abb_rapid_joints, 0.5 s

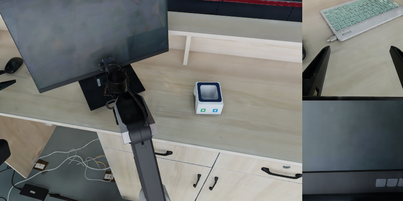R joints 20 128 -63 -67 7 2, 526 -129 124, 89 46 7, 46 -89 -3, 46. L joints 4 121 -70 -25 -43 18, 509 262 80, 72 -64 -27, -66 -75 1, 80. Camera -124 -321 690, 64 1 -77, 0 -100 -1
T_ROB_R: MoveAbsJ [20.4,127.9,-62.9,-67.0,7.4,2.2], vmax, fine, tool0;
T_ROB_R: g_MoveTo 45.9;
T_ROB_L: MoveAbsJ [4.1,121.1,-69.9,-25.5,-42.9,18.0], vmax, fine, tool0;
T_ROB_L: g_MoveTo 79.8;

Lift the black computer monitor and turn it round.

T_ROB_R: MoveAbsJ [19.0,119.2,-56.0,-72.6,30.1,2.0], vmax, fine, tool0;
T_ROB_R: g_MoveTo 0.3;
T_ROB_L: MoveAbsJ [3.6,118.6,-66.5,-26.9,-49.0,19.7], vmax, fine, tool0;
T_ROB_L: g_MoveTo 80.7;
